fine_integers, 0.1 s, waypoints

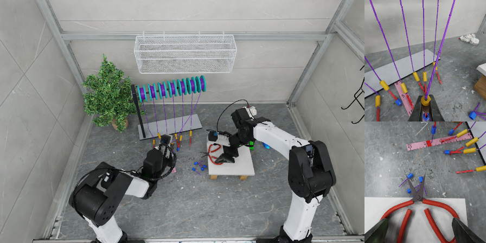R 355 -85 103, 0 62 -79, 100 -1 -1, 84. L 383 110 117, 89 -38 -26, -39 -92 1, 11. Camera -120 71 895, 64 -1 -77, -1 -100 0
35515,-8459,10298,-18506,-18232,-6320,8376,38284,10952,11677,22649,-4579,17388,1061

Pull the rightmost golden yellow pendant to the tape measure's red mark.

35538,-8451,10314,-18500,-18294,-6235,8404,37806,12092,10371,22864,-4154,17559,660
